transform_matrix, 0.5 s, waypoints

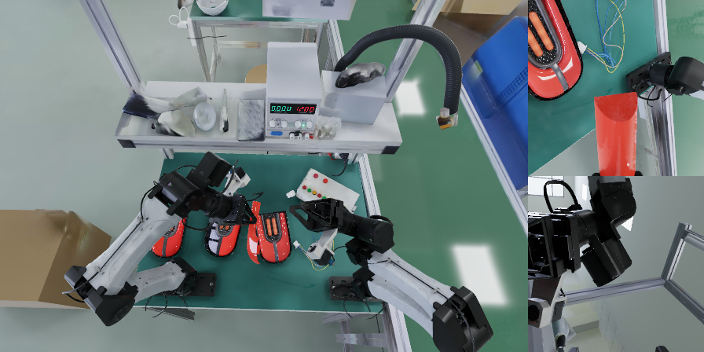R 124 -50 356, 8 90 43, -16 -42 89, 44. L 123 69 274, -4 -67 -74, -18 -73 66, 19. Camera -147 31 971, 50 1 -86, 2 -100 1
right matrix: -0.984 -0.158 0.076 0.124 0.137 -0.418 0.898 -0.050 -0.110 0.894 0.433 0.356; gripper: 0.044
left matrix: 0.983 -0.181 -0.044 0.123 -0.164 -0.728 -0.666 0.069 0.089 0.662 -0.744 0.274; gripper: 0.019

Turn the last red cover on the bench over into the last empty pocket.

right matrix: -0.988 -0.144 0.062 0.120 0.116 -0.406 0.907 -0.056 -0.106 0.903 0.417 0.344; gripper: 0.045
left matrix: 0.983 -0.181 0.020 0.154 -0.152 -0.877 -0.456 0.115 0.100 0.445 -0.890 0.212; gripper: 0.013
